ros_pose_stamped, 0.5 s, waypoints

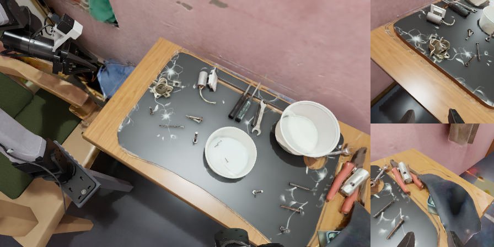R 236 -272 146, 75 -56 -35, -58 -82 7, 35. L 278 432 122, 55 -66 -52, -67 -71 20, 35. Camera 165 -11 619, 27 22 -94, 64 -77 0
right_pose: {position: {x: 0.2364, y: -0.2716, z: 0.1455}, orientation: {x: 0.788, y: -0.231, z: 0.535, w: 0.198}}
right_gripper: {position: 0.0353}
left_pose: {position: {x: 0.2785, y: 0.4321, z: 0.1222}, orientation: {x: 0.827, y: -0.274, z: 0.417, w: 0.261}}
left_gripper: {position: 0.0353}

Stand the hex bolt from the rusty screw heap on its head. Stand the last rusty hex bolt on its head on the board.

right_pose: {position: {x: 0.2370, y: -0.2727, z: 0.1482}, orientation: {x: 0.783, y: -0.234, z: 0.540, w: 0.199}}
right_gripper: {position: 0.0356}
left_pose: {position: {x: 0.2782, y: 0.4318, z: 0.1222}, orientation: {x: 0.827, y: -0.271, z: 0.416, w: 0.263}}
left_gripper: {position: 0.0363}
